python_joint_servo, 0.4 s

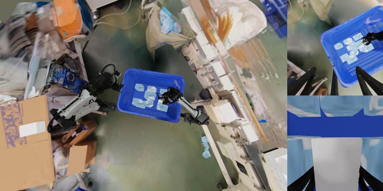R joints 51 190 79 34 -9 -34, 169 -176 460, 2 27 -96, 100 -6 0, 83. L joints -33 60 44 -43 -1 -3, 223 289 997, 45 -26 -86, -50 -86 0, 93. Camera 55 0 1753, 11 8 -99, 13 -99 -7
right.servo_j([0.896, 3.310, 1.370, 0.597, -0.154, -0.596])
right.gripper.move(0.083)
left.servo_j([-0.581, 1.040, 0.763, -0.747, -0.025, -0.048])
left.gripper.move(0.093)

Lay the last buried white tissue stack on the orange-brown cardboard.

right.servo_j([0.883, 3.028, 1.122, 0.601, -0.168, -0.608])
right.gripper.move(0.050)
left.gripper.move(0.094)
